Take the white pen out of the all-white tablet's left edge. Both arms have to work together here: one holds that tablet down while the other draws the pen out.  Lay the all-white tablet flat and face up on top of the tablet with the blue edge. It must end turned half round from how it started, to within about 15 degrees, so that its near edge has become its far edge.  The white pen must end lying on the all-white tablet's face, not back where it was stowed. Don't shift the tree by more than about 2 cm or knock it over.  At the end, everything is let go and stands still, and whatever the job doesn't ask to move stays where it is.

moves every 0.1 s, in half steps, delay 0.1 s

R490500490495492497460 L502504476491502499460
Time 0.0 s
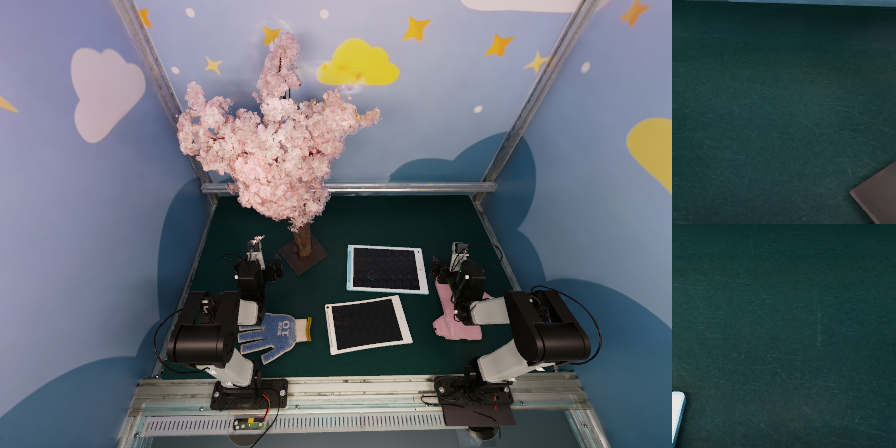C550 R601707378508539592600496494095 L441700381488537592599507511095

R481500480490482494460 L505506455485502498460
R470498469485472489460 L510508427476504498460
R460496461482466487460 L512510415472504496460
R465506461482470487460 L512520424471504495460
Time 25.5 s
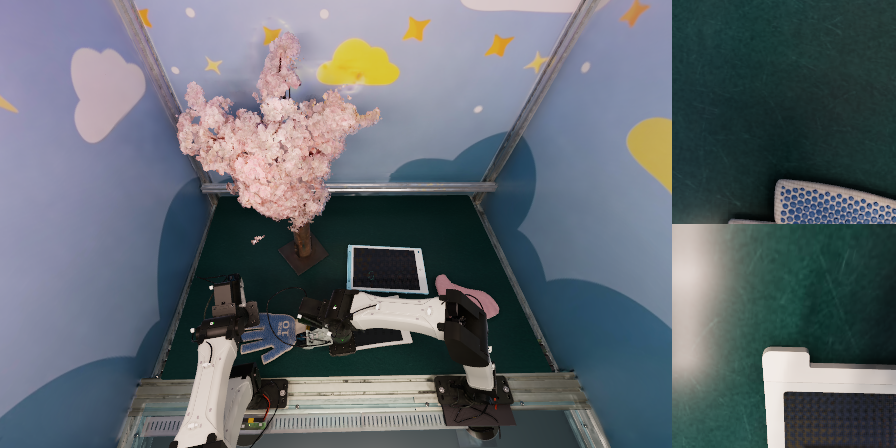C550 R510709309503600499485501599042 L436706334488588547598503518015

hold
R474516497500502500500
R454530492500504500500
R440536491501506503500
R455522495501506503500
R461514500500506507500
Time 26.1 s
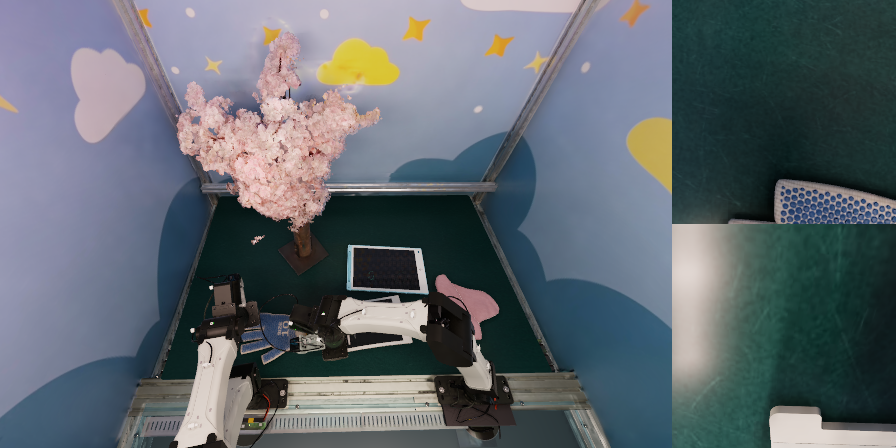C550 R505715307506600498486503599042 L436706334488588547598503518015

R463512504502504508500
R467514504502502508500
R475520504502502508500
R479516504502502508500
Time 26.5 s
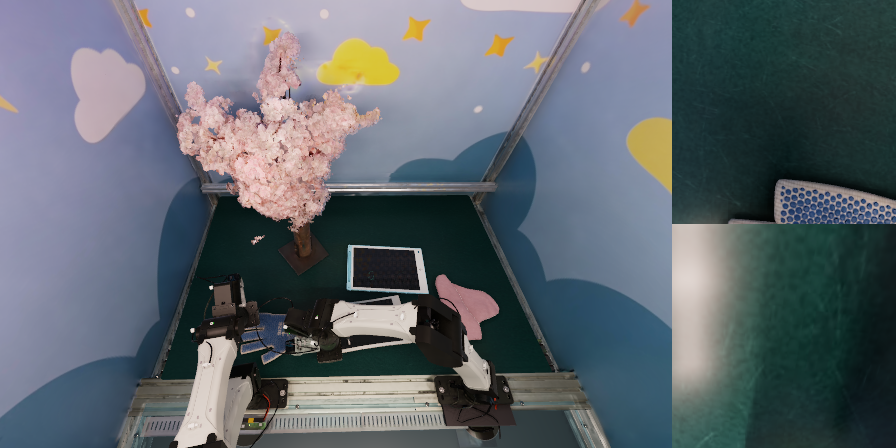C550 R502719307506600498487503599042 L436706334488588547598503518015

R482512503502502508500
R489516503
R495522501
R496524502
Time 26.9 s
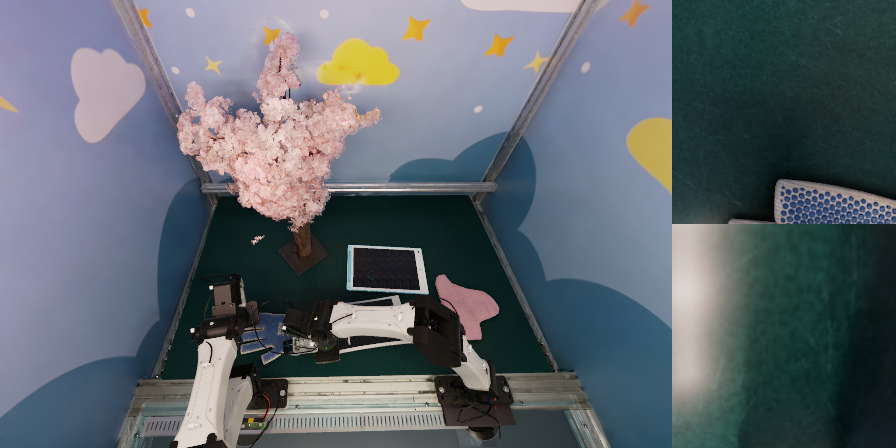C550 R500720307503600499488502599042 L436706334488588547598503518015

R495524501
R495518501
R495512501
R495508501
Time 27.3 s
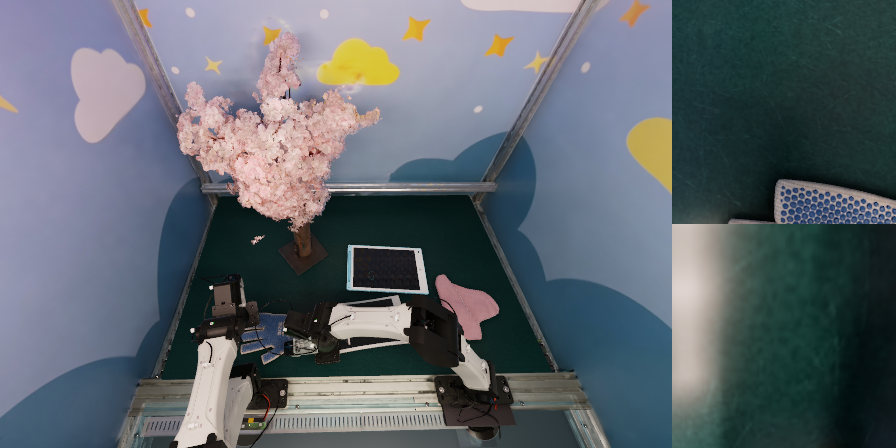C550 R500723307503600499488502599042 L436706334488588547598503518015

R495506501
R496506502
R497504501
R497504501
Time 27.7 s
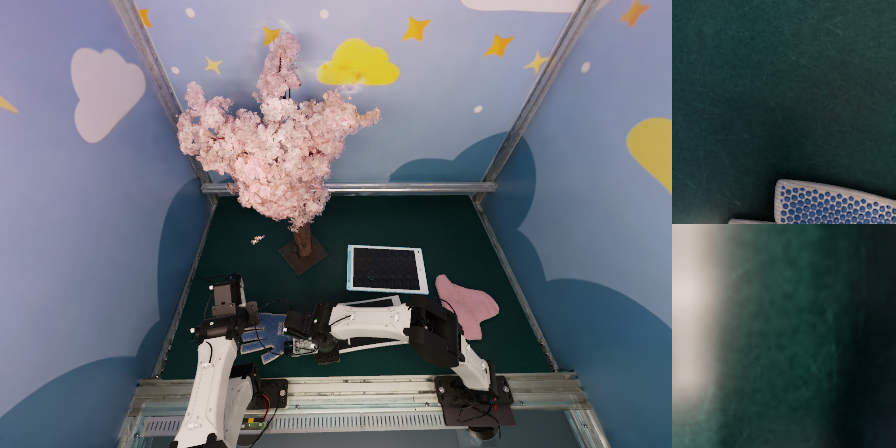C550 R500723307503600499488501599042 L436706334488588547598503518015

R499504502
R497504501
R502498501
R503492502
R512494503
R521494503
R528494504
R537494503
R538494501499498495500
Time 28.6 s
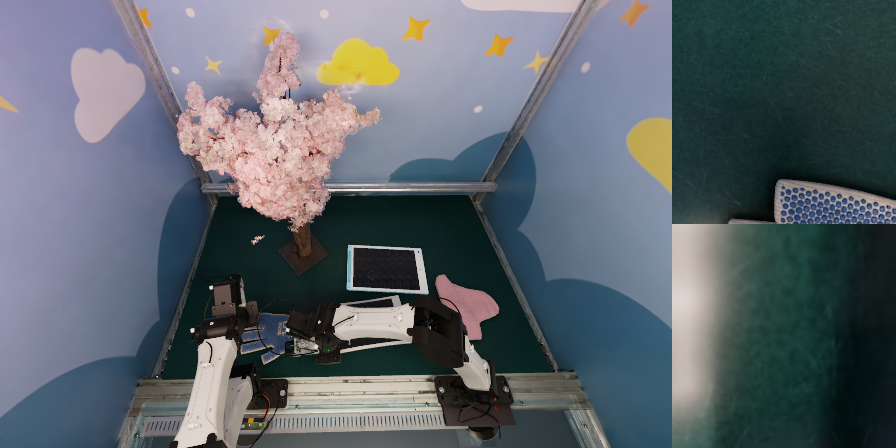C550 R500723307499600500488500599042 L436706334488588547598503518015

R536494502498498492500
R529494503498498492500
R526496503498498492500
R528498504498498492500
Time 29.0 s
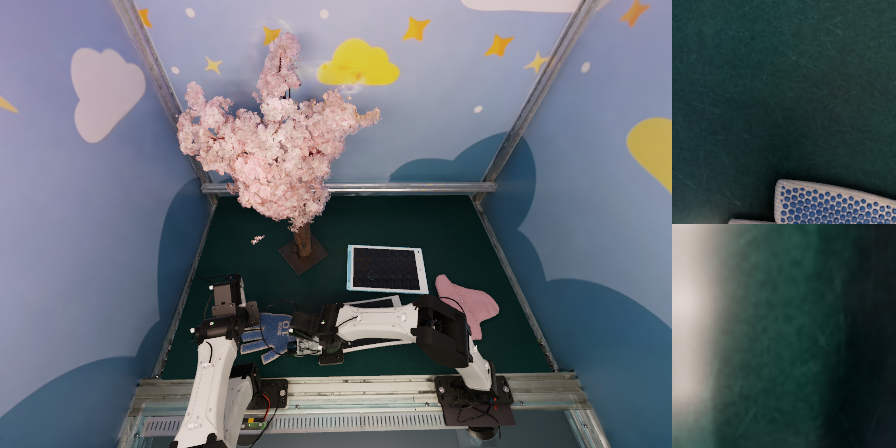C550 R502723307499600500488500599042 L436706334488588547598503518015

R528500504498498492500
R526502503498498492500
R524502502498498492500
R526502503498498492460
R526502503498498492460
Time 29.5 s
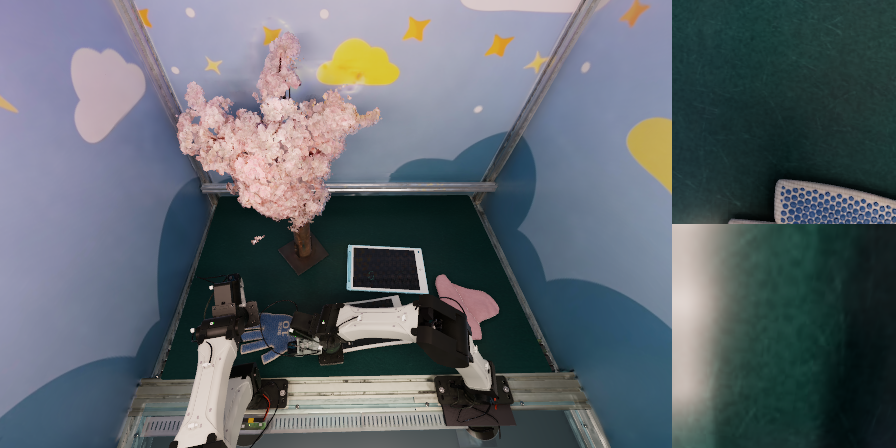C550 R502723307499600500488500599031 L436706334488588547598503518015

R524502502498498492480
R522502501498498492481
R522502501498500492481
R524496502498498492490
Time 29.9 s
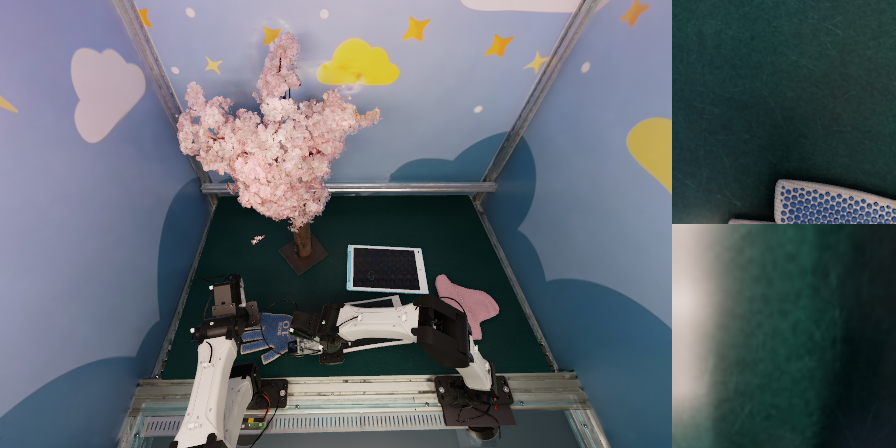C550 R502723307499600500488500599020 L436706334488588547598503518015

R524490502498498492490
R524476502498498492490
R524462502498498492490
R525440501498500492490
R524418502498500492490
R514420504
R504428505
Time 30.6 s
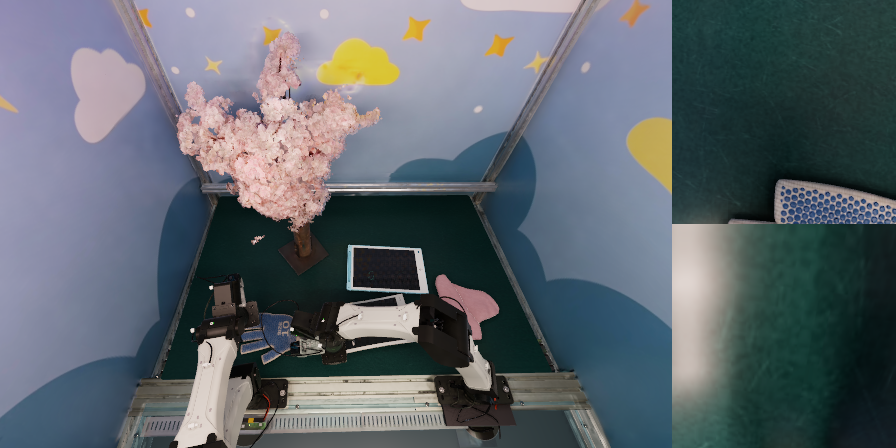C550 R505721307504600498487502599020 L436706334488588547598503518015

R502442504
R501448505
R496448507502500508490
R493448508502500508490
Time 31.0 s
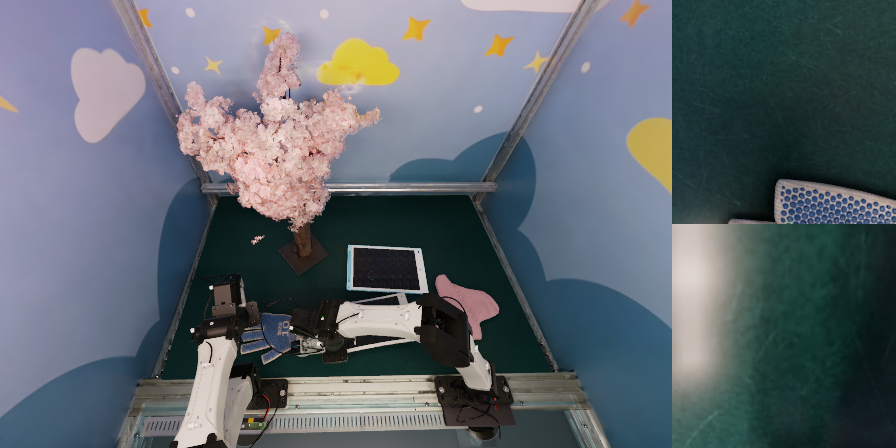C550 R506719307506600498488503599020 L436706334488588547598503518015

R493454508502500508490
R495468504501500505490
R502490501
R503504499
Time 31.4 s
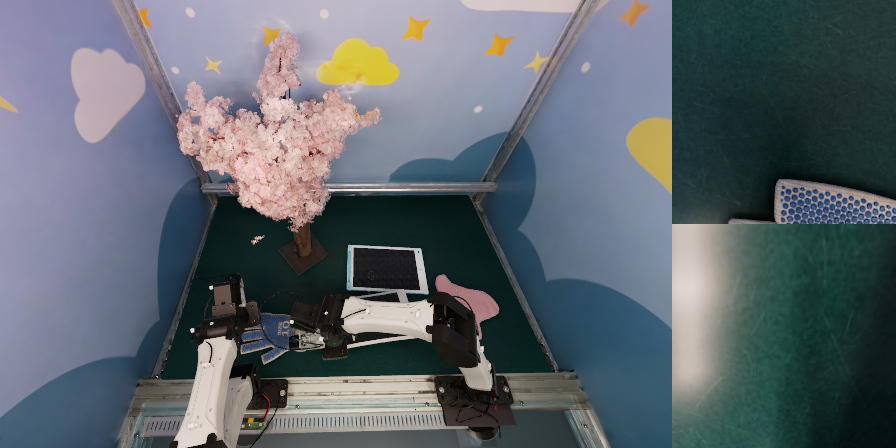C550 R505712308502600499488502599020 L436706334488588547598503518015

R500508500
R498506499
R497506501
R497506501
R497506501
R498506499
R498506499
R498506499
R497506501
R500506500
R500506500
R500506500
R500506500
R500504500
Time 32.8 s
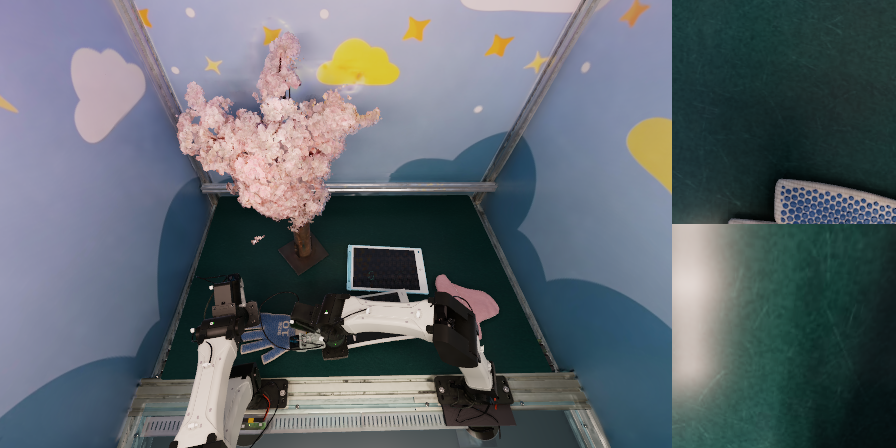C550 R505712307503600498488502599020 L436706334488588547598503518015

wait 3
R504498509500508500490
R508494518500516500490
R515492534500532500490
R520492546500544500490
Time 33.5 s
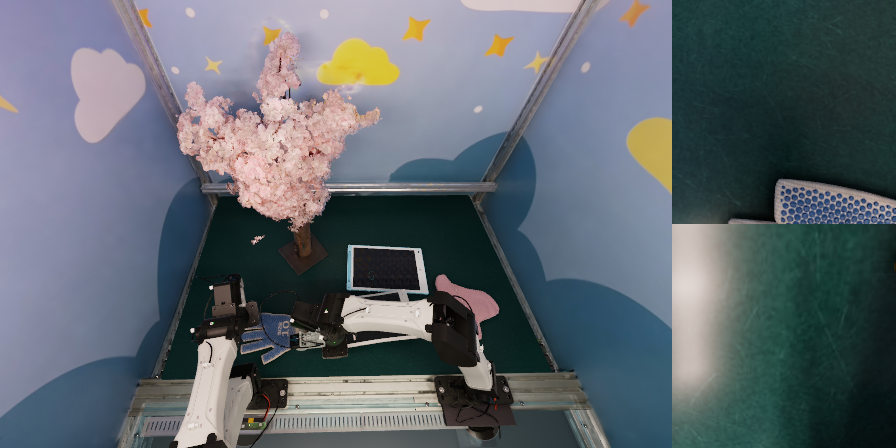C550 R505713309502600498491502600020 L436706334488588547598503518015

R526490554500552500490
R531488559500556500490
R535488564500558500490
R538486566500558500490
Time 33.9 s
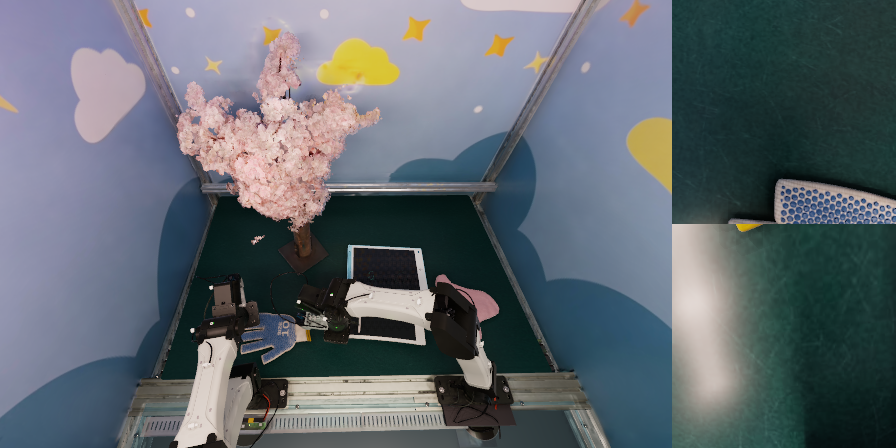C550 R508712318502600498515501599020 L436706334488588547598503518015

R541488570500556500490
R542488571500556500490
R544488572500556500490
R546490573500556500490
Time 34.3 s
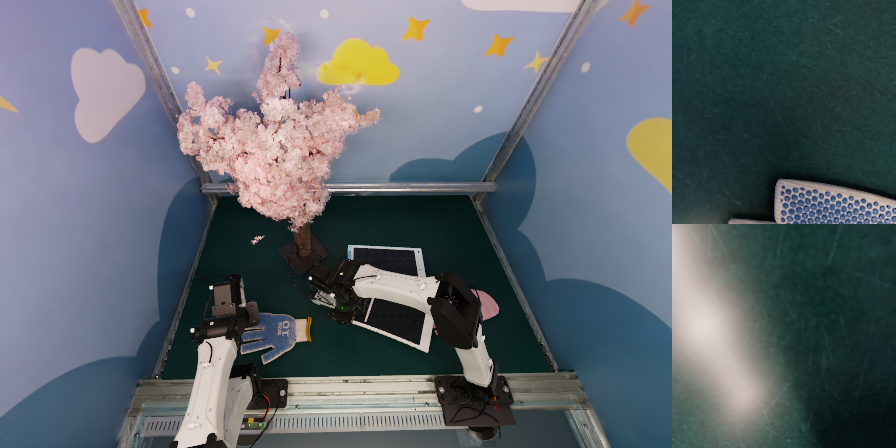C550 R514712330501600498542501591020 L436706334488588547598503518015

R544490572500556500490
R544490572500556500490
R543492569498556499490
R546496564497556498490
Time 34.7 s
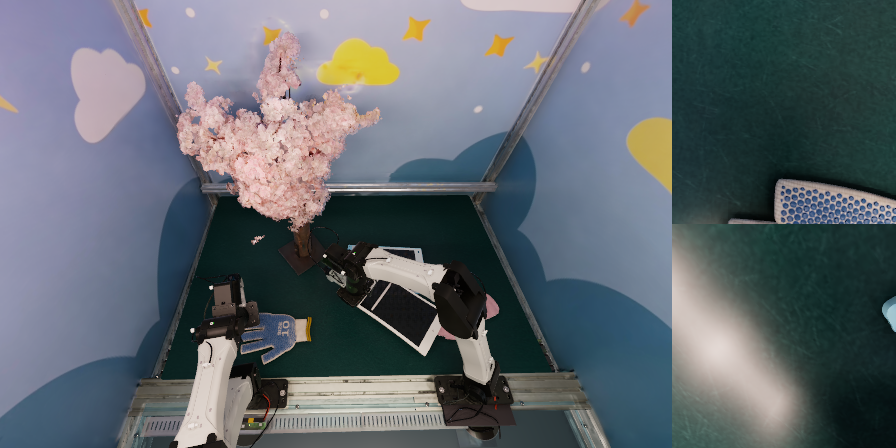C550 R521711343500600499566501575020 L436706334488588547598503518015

R551498559498556496490
R552498553495556497490
R552498551497556498490
R552496551497556498490
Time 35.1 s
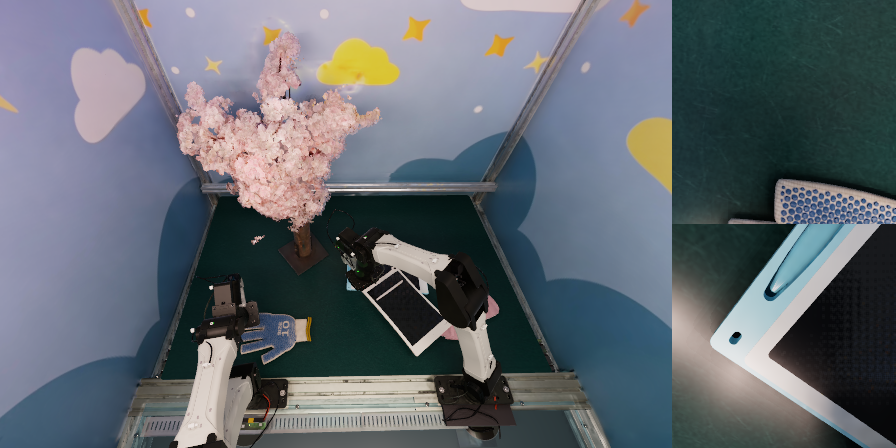C550 R528712354499600499584501554020 L436706334488588547598503518015

R554498547497556498490
R552498546497556498490
R554498543497556498490
R553498540497556498490
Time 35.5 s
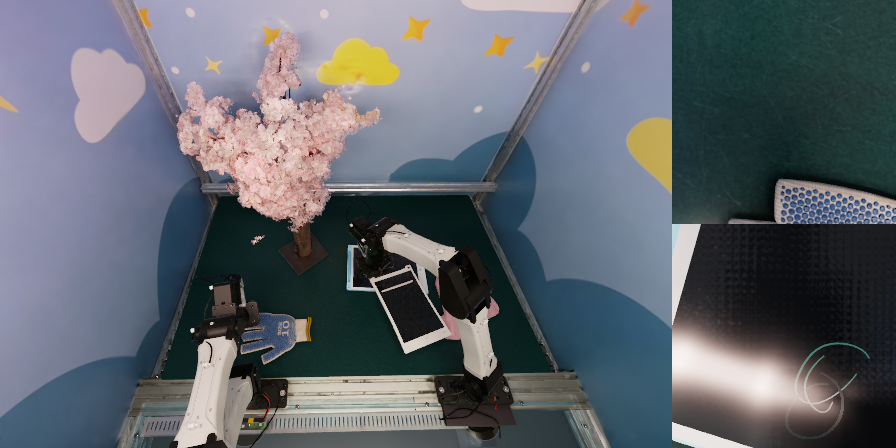C550 R536712363499600500596501529020 L436706334488588547598503518015

R555498536495558497490
R556496535495558497490
R556498535495558497490
R558498531497558498490
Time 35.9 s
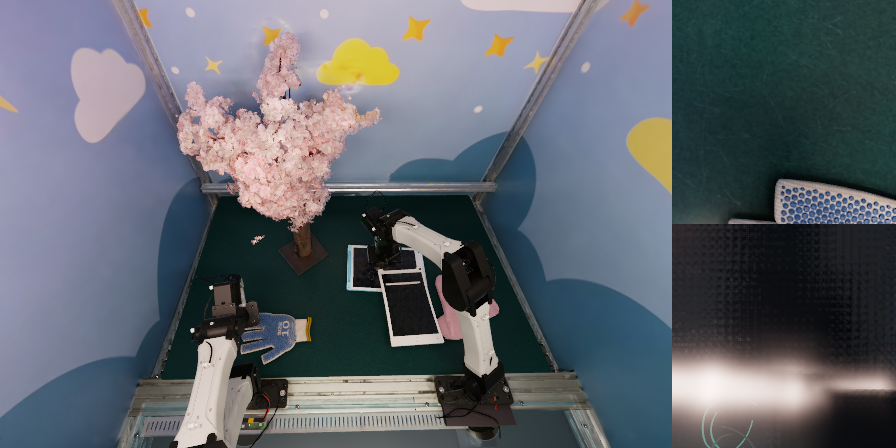C550 R544712371499600500600501501020 L436706334488588547598503518015

R557498528496558500490
R557498528496558500490
R555498529496558500490
R553498528496558500490
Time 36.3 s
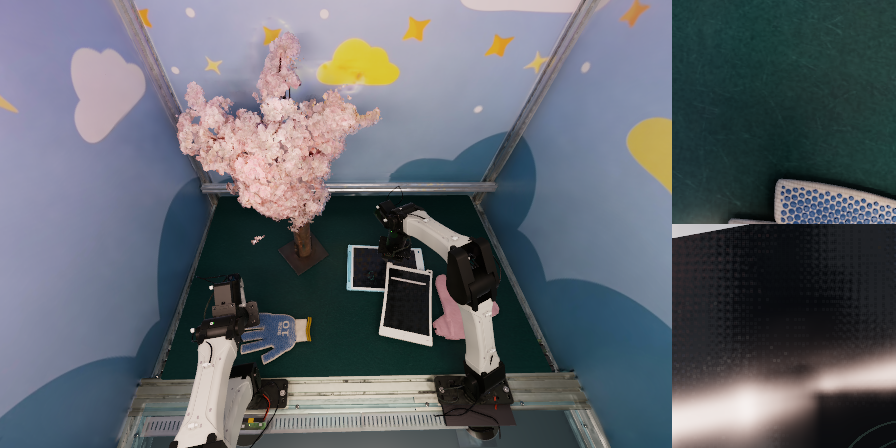C550 R553712378498600500596502473020 L436706334488588547598503518015

R552500525494558499490
R552500523494558499490
R553502521494558499490
R552504518494558499490
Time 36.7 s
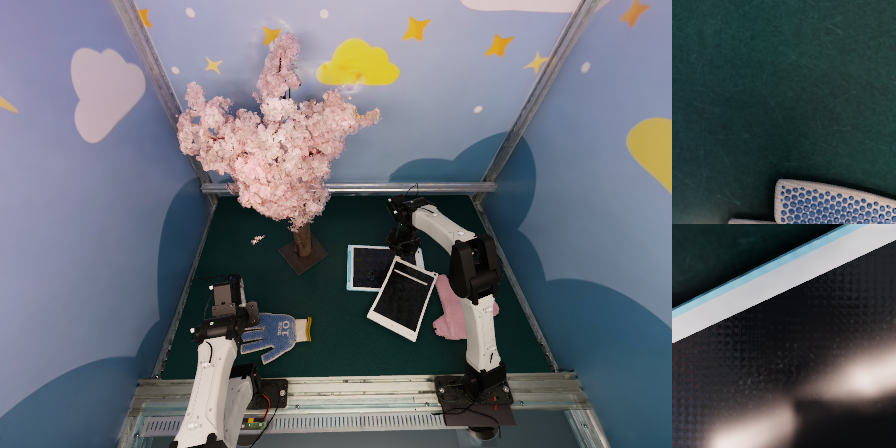C550 R561713385498600501585502448020 L436706334488588547598503518015

R550504517494558499490
R547502518496558500490
R547502515496558500490
R547502515496558500490
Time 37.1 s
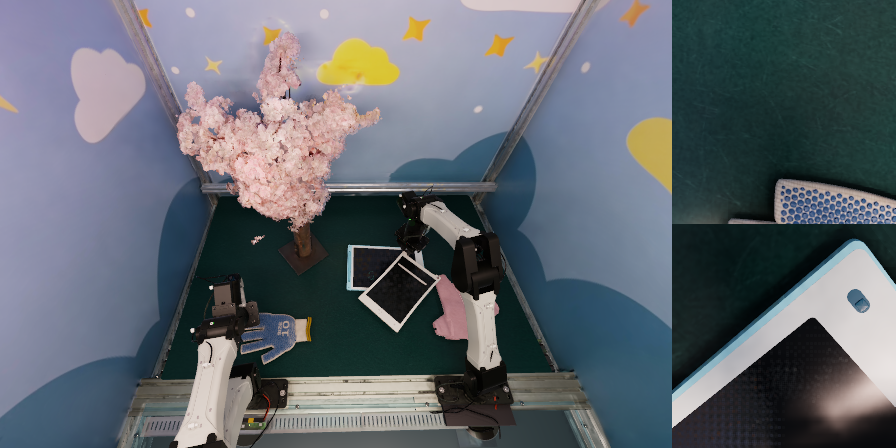C550 R569714390498600501568502427020 L436706334488588547598503518015

R544502516496558500490
R540504514496560500490
R538504510496560500490
R534502508493560500490
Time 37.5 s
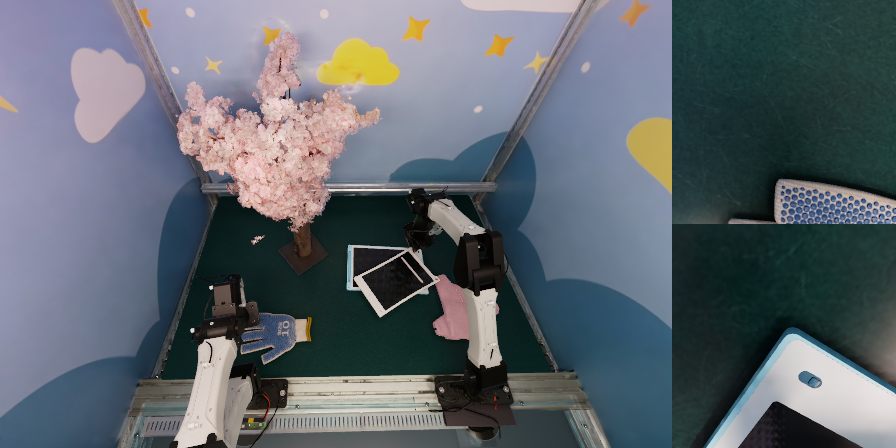C550 R575715394499600502545502411020 L436706334488588547598503518015

R533502507494560499490
R529502505496560500490
R523504500496552500490
R518502497495544501490
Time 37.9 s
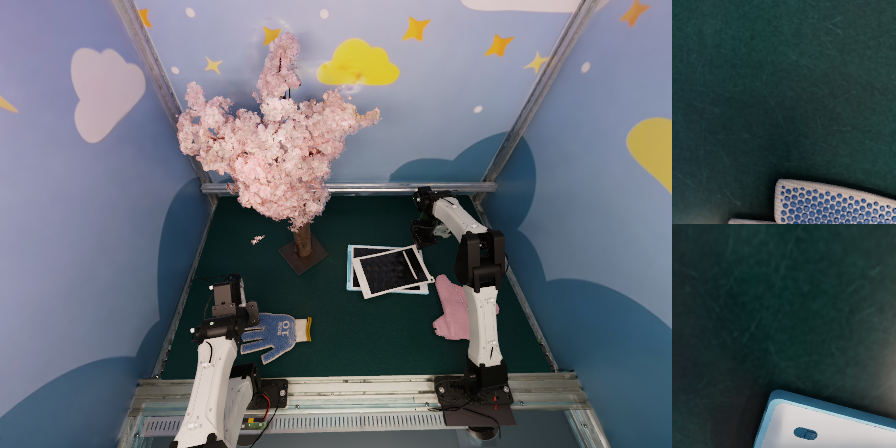C550 R580716397499600502519502402020 L436706334488588547598503518015

R511510497496530500490
R507516495496518500490
R503520495496512500490
R501522494496508500490
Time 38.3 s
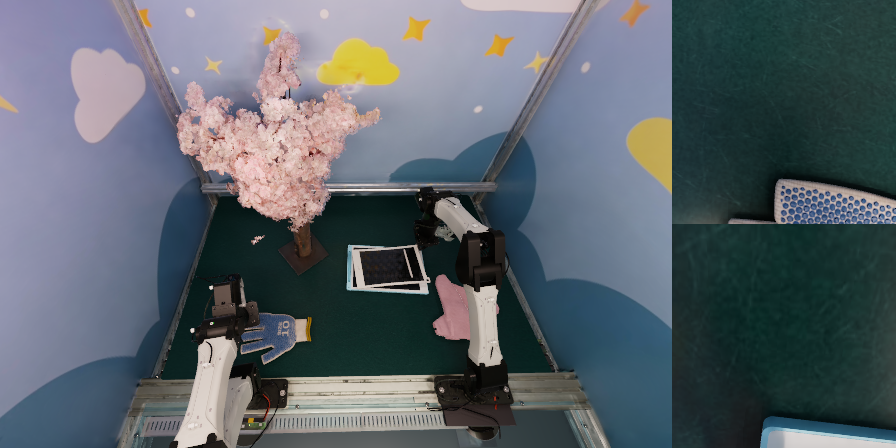C550 R582717398499600501506501400020 L436706334488588547598503518015

R501526494497506501490
R502528492
R502522492
R502514497
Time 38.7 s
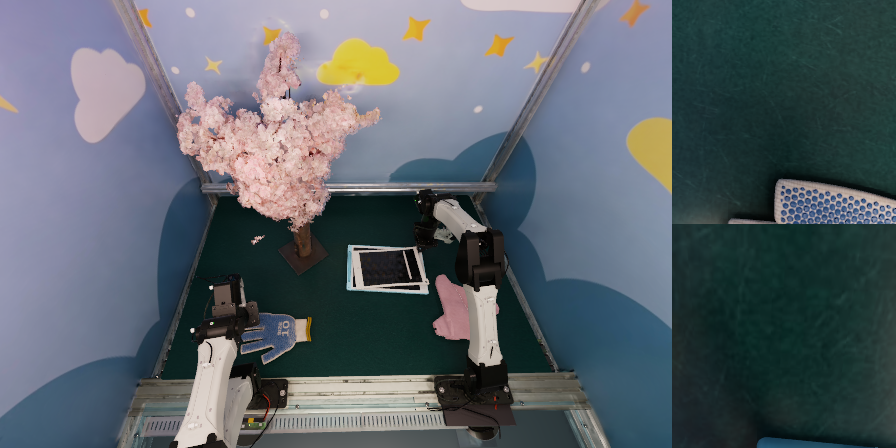C550 R582720397499600501505501400020 L436706334488588547598503518015

R502514497
R501512494
R502512492
R501510494
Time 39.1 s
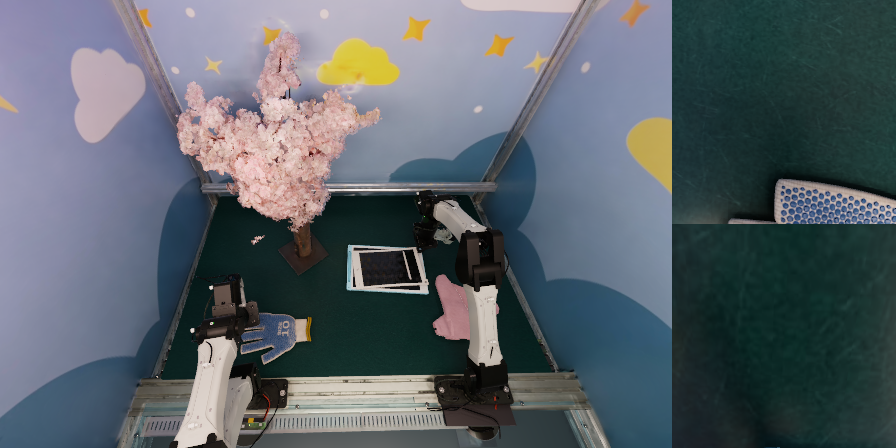C550 R582721398499600501505501400020 L436706334488588547598503518015

R501508494
R500508496
R500508496
R499504497
R499504497
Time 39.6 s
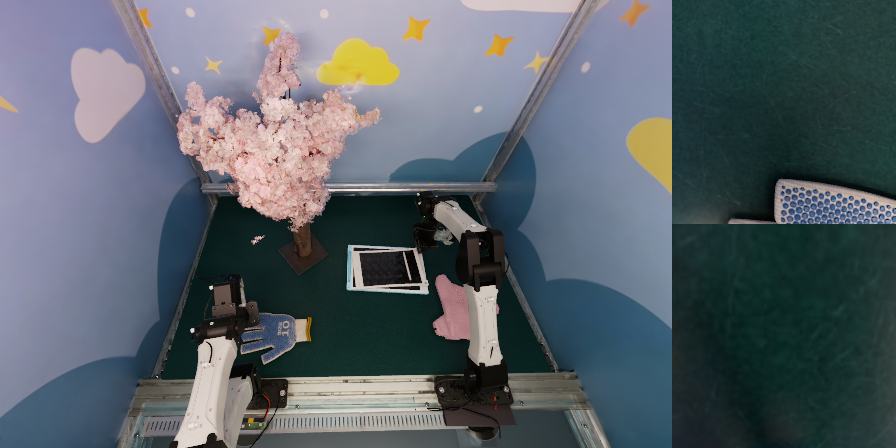C550 R582721397499600500504500400020 L436706334488588547598503518015

hold
hold
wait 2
R502500501498500499517
R502500501498500499517
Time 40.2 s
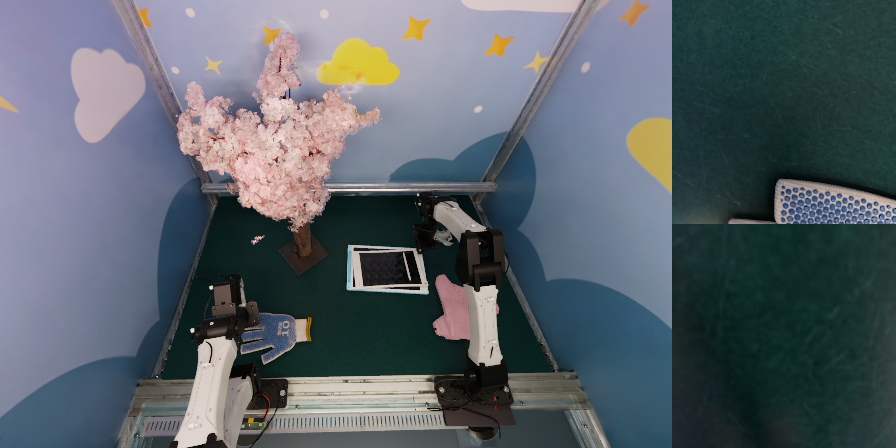C550 R582722397499600500503500400021 L436706334488588547598503518015

R502500501498500499515
hold
R501496503
R500496500
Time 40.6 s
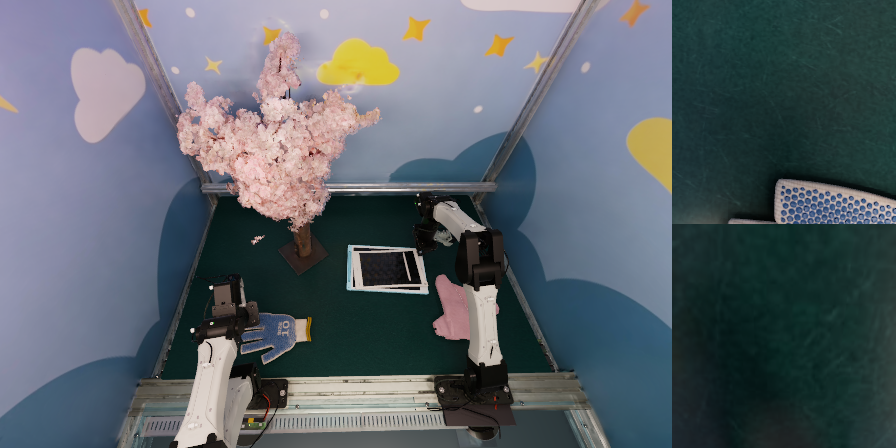C550 R582722397499600500502500400036 L436706334488588547598503518015

R501486498
R502474497
R501454494
R501440487
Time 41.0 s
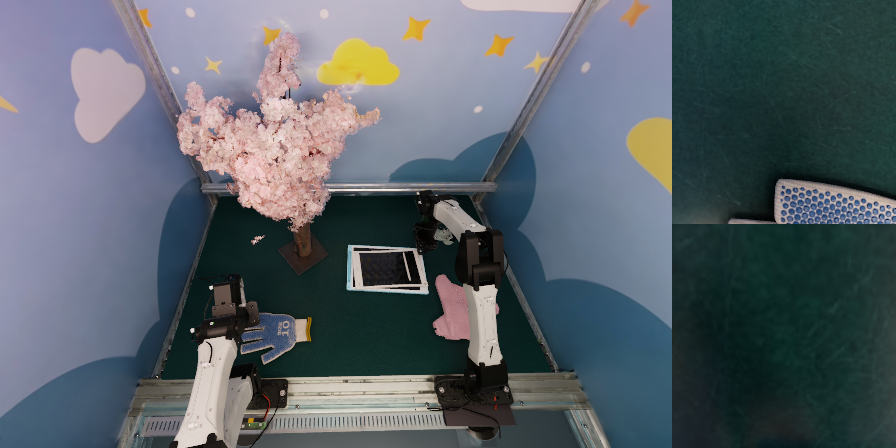C550 R582720397499600500502500400036 L436706334488588547598503518015

R504430470
R507418456
R508406449
R508402447506498501500
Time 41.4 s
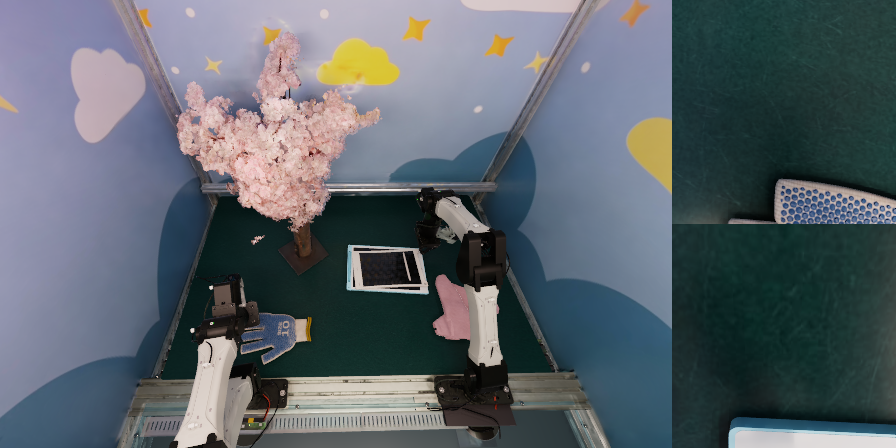C550 R582714394499600497502497400036 L436706334488588547598503518015

R504428461506498501500
R503456474
R502480485
R503486488
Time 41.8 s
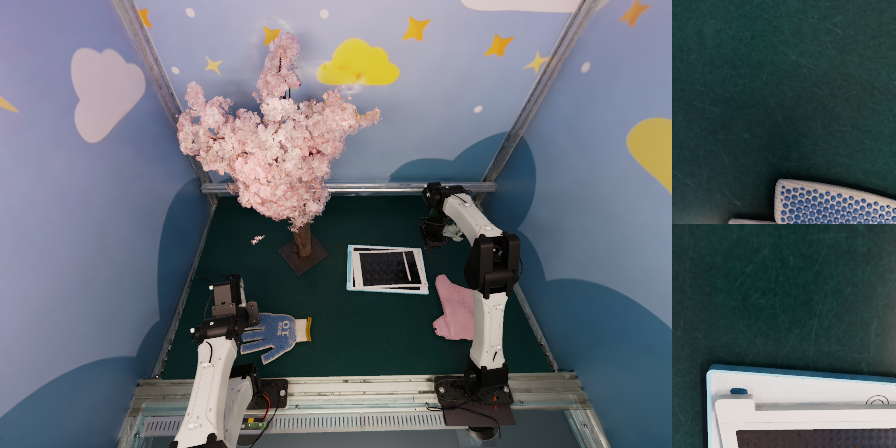C550 R583705390499600499502499400036 L436706334488588547598503518015

R502486489
R502484489
R501482494
R501482498
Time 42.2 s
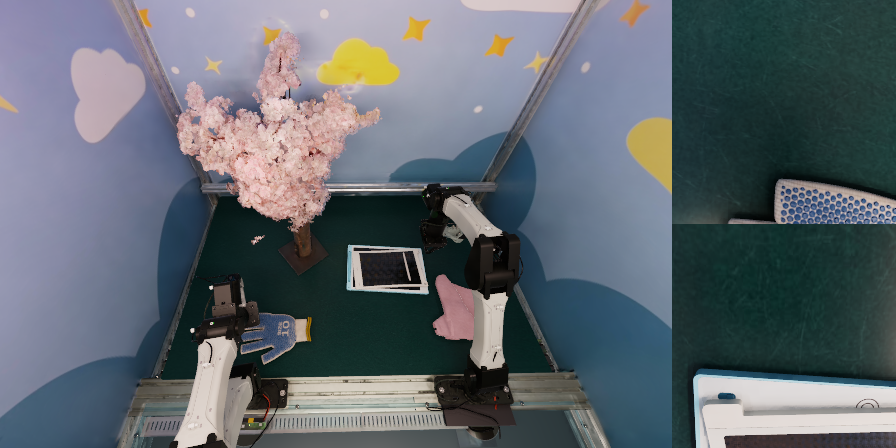C550 R583705389499600498502498400036 L436706334488588547598503518015

R500486500
R500494500
hold
R501504498
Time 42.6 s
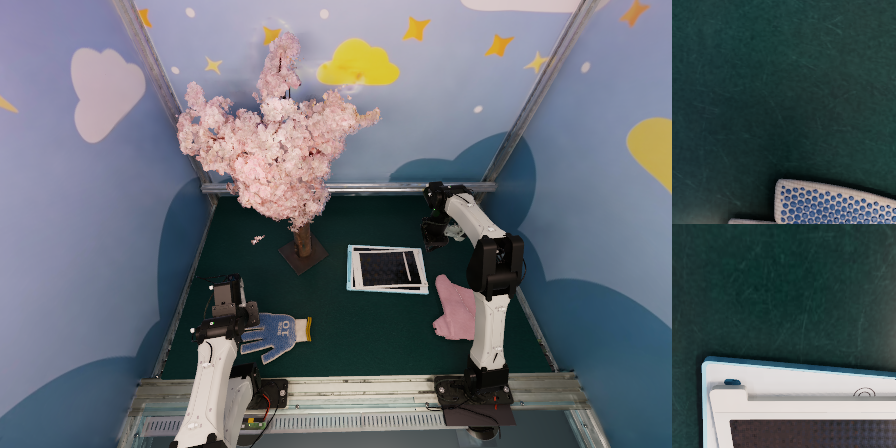C550 R583703389499600500503500400036 L436706334488588547598503518015

R501504498
hold
hold
hold
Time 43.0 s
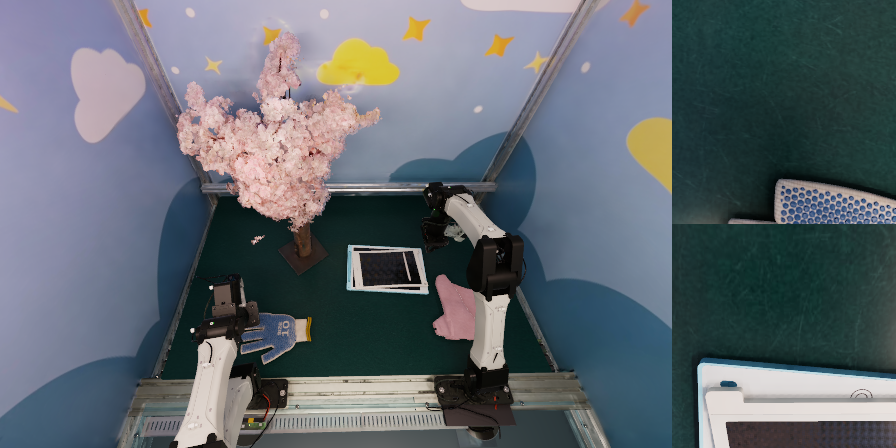C550 R583703388499600500503500400036 L436706334488588547598503518015

hold
hold
hold
hold
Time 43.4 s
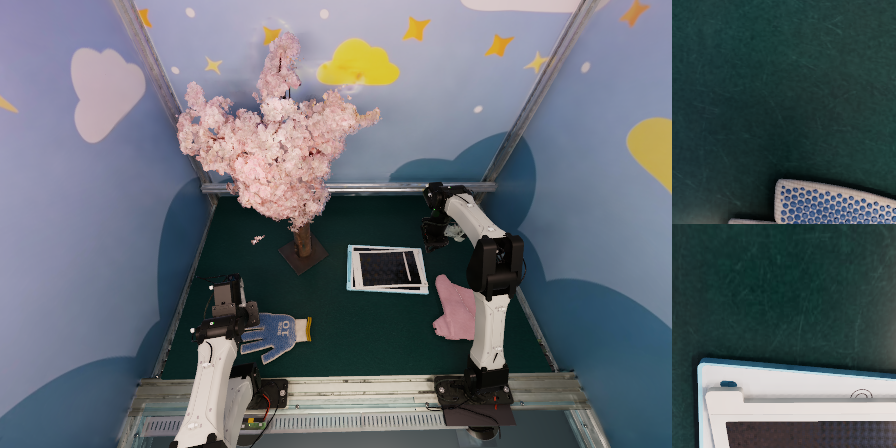C550 R583703388499600500503500400036 L436706334488588547598503518015

hold
hold
hold
hold
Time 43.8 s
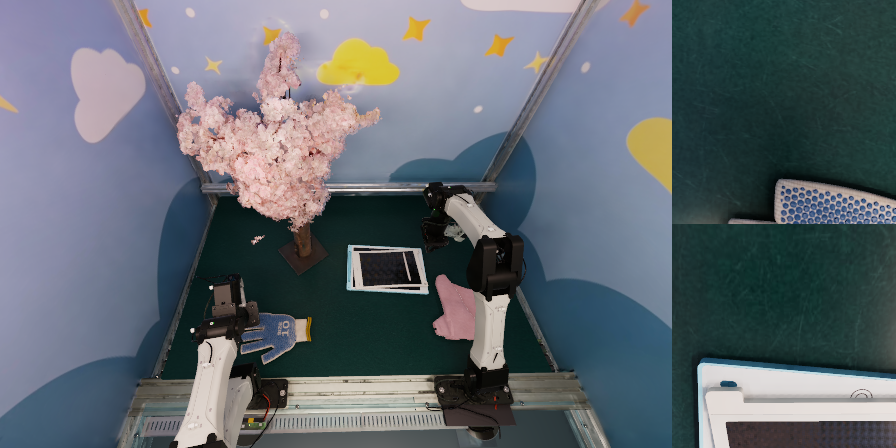C550 R583703388499600500503500400036 L436706334488588547598503518015

hold
hold
hold
hold
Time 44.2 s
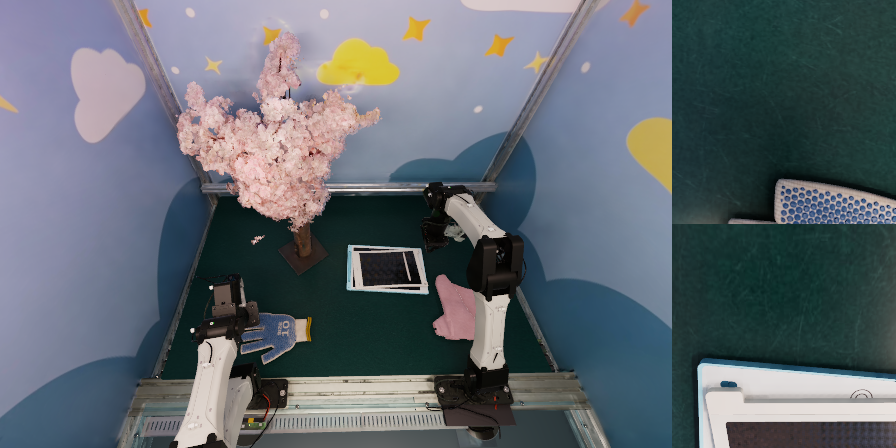C550 R583703388499600500503500400036 L436706334488588547598503518015

done
